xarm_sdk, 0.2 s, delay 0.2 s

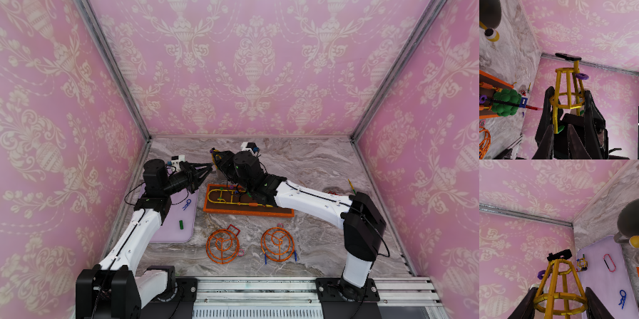R 366 131 280, 74 61 -28, -4 -38 -92, 48. L 327 168 278, 60 -78 -15, 20 -4 98, 15. Camera -120 58 882, 63 0 -78, 0 -100 0
right.set_servo_cartesian([366.1, 131.2, 279.5, -106.8, -14.9, -46.2])
right.set_gripper_position(434)
left.set_servo_cartesian([326.7, 168.5, 278.5, 98.8, 7.6, 38.8])
left.set_gripper_position(133)

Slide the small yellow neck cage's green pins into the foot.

right.set_servo_cartesian([366.3, 131.4, 280.8, -106.6, -14.9, -46.3])
right.set_gripper_position(42)
left.set_servo_cartesian([313.1, 179.9, 276.9, 99.2, 8.9, 38.8])
left.set_gripper_position(122)
